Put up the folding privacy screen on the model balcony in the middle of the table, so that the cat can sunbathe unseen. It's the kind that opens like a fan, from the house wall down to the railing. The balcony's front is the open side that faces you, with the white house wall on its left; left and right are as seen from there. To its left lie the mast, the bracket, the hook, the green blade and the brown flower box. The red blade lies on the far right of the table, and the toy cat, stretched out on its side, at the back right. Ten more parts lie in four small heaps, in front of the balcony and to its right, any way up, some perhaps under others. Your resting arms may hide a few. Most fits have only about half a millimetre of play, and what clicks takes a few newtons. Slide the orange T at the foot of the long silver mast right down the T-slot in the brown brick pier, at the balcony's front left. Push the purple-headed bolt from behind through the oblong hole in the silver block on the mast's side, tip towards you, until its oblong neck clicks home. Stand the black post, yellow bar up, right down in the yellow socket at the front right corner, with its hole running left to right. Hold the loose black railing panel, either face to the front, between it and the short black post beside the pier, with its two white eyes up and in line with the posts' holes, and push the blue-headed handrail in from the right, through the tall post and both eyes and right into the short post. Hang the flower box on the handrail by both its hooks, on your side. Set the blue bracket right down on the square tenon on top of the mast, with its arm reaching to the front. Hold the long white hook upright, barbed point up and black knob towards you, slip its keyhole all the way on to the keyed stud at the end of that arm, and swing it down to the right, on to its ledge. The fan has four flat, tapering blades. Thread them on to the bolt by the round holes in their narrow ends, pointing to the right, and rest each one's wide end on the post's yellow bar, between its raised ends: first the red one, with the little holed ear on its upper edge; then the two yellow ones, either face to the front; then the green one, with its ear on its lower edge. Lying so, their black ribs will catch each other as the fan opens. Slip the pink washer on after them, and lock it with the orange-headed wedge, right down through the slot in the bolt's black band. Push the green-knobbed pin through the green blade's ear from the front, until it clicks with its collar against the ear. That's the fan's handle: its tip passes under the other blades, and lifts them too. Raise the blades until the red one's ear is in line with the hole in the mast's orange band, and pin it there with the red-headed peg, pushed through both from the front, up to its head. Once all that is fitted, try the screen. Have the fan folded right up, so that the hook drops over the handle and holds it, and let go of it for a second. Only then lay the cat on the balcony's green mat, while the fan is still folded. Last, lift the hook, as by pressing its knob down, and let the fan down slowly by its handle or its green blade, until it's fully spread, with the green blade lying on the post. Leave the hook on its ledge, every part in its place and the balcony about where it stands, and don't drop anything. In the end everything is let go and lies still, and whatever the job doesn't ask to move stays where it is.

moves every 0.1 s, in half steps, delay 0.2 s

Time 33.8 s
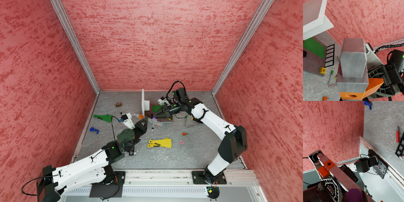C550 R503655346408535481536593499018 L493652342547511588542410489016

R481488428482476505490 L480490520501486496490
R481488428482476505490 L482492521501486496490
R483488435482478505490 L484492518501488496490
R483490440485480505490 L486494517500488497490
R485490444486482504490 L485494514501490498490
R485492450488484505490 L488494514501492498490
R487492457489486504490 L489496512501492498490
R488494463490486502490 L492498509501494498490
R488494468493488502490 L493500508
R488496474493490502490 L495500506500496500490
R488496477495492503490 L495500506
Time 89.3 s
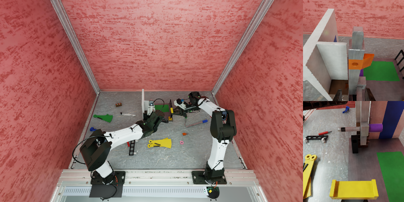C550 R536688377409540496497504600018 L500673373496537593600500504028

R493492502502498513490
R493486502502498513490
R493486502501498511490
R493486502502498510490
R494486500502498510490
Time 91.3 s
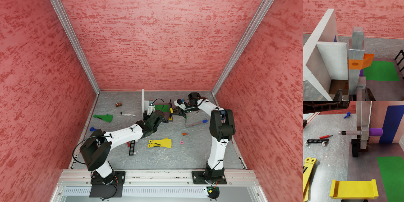C550 R535688377406535495495503600018 L500673373496537593600500504028

hold
R502506501503500500490
R504510501504500501490
R507512501
R510516501
R508516499
R505516497
R501512496
R501512496
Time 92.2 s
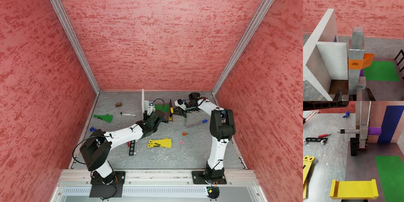C550 R536689378406535496495500600018 L500673373496537593600500504028

R501512496
R501512496
R501510496
R503506497
hold
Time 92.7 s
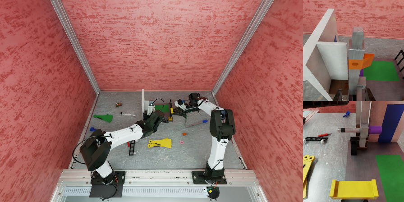C550 R536690378406535495495501600018 L500673373496537593600500504028

hold
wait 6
R497500497
R494500495
R493502496
R493500499
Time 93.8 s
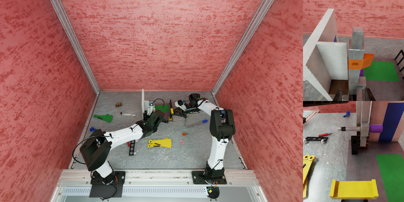C550 R536691377406534495495501600018 L500673373496537593600500504028

R496496502
R496496502
R496496502
R494498500
R496498499
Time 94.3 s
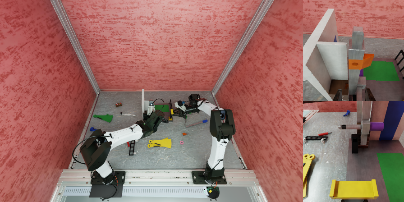C550 R536692377406534495495501600018 L500673373496537593600500504028

R496500499
R496498499
R494500500
R494500500
R496500502
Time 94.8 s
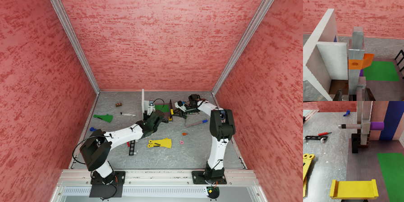C550 R536692377406534496495500600018 L500673373496537593600500504028

R497500500
R496502499
R496502499
R496504499
R496504502
R496504502
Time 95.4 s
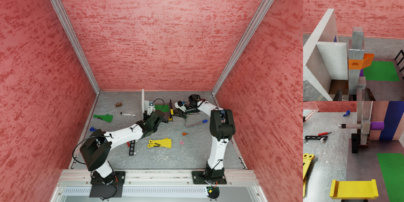C550 R536692377406534496495500600018 L500673373496537593600500504028

R496506502
R496510502498500496490
R496512502
R497516503
R497518503
R499522502
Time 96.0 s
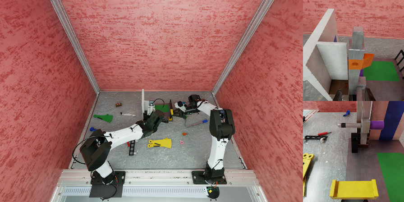C550 R536693377406534496495500600018 L500673373496537593600500504028

R497524500
R497524500
R497520500
R497514500
R497510500
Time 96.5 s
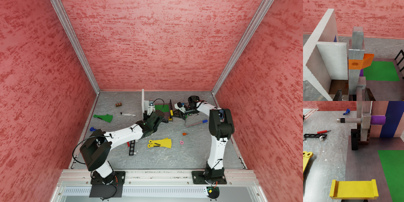C550 R536696377406533495495500600018 L500673373496537593600500504028

R497508500
R499508502
R499508502
R500508500
R500508500
R500506500
R500506500
R500504500
